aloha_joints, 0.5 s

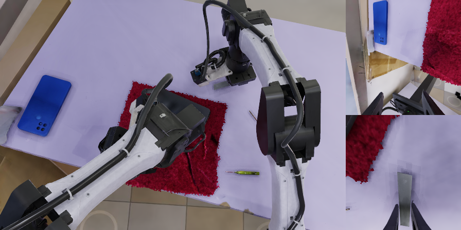R joints 8 135 113 -68 0 -97, 449 -165 23, -1 0 -100, 96 27 0, 15. L joints -48 96 76 -87 -34 -38, 229 121 151, 27 55 -79, -16 -78 -60, 51. Camera -6 2 946, 36 -1 -93, -2 -100 0
[-0.832, 1.668, 1.325, -1.517, -0.596, -0.658, 0.55, 0.143, 2.359, 1.965, -1.190, 0.005, -1.701, 0.17]

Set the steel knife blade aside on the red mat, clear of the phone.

[-1.159, 1.828, 1.189, -1.549, -0.897, -1.001, 0.54, 0.138, 2.371, 1.940, -1.168, 0.008, -1.701, 0.11]
